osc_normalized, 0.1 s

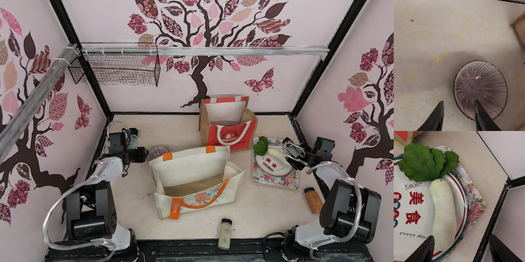R 383 -409 114, 72 6 -69, 54 -68 49, 68. L 396 299 111, 63 -28 -72, -17 -96 23, 36. Camera -124 68 896, 64 -3 -77, -2 -100 2

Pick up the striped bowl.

[-0.001, 0.001, -0.003, 0.000, 0.000, 0.000, -0.41, 0.000, 0.000, 0.000, 0.000, 0.000, 0.000, 0.25]
